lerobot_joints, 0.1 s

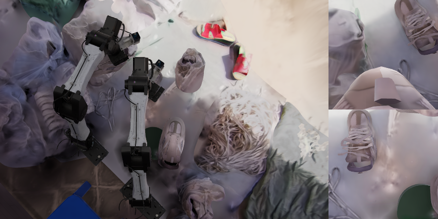R joints 43 127 125 -75 8 34, 366 132 399, 26 6 -97, 14 -99 -2, 94. L joints 22 108 99 -68 6 42, 385 318 411, 25 -2 -97, -34 -94 -7, 66. Camera 178 -137 1647, 13 12 -98, 70 -72 0
{"right_j1.pos": 43.2, "right_j2.pos": 126.8, "right_j3.pos": 124.6, "right_j4.pos": -74.6, "right_j5.pos": 7.8, "right_j6.pos": 34.1, "right_grip.pos": 100, "left_j1.pos": 22.3, "left_j2.pos": 107.6, "left_j3.pos": 99.3, "left_j4.pos": -68.2, "left_j5.pos": 6.5, "left_j6.pos": 41.6, "left_grip.pos": 70}

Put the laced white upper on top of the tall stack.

{"right_j1.pos": 45.7, "right_j2.pos": 133.5, "right_j3.pos": 129.6, "right_j4.pos": -75.1, "right_j5.pos": 9.1, "right_j6.pos": 37.5, "right_grip.pos": 100, "left_j1.pos": 24.3, "left_j2.pos": 109.6, "left_j3.pos": 104.6, "left_j4.pos": -65.6, "left_j5.pos": 9.2, "left_j6.pos": 35.2, "left_grip.pos": 27}
